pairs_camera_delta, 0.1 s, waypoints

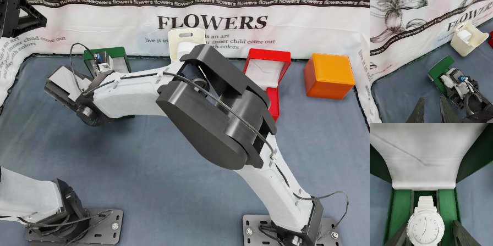R -181 -69 685, -3 -25 97, 99 -12 0, 56. L -279 -196 487, 40 -14 91, 84 46 -29, 22. Camera 607, -1 -51 -86

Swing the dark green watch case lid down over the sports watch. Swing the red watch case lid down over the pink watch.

R: position x=-1 y=-30 z=-41 rotation rx=+0.8 ry=-1.6 rz=+0.5 grip=+36 | L: position x=+0 y=+0 z=+0 rotation rx=+0.2 ry=-0.1 rz=+0.0 grip=+1
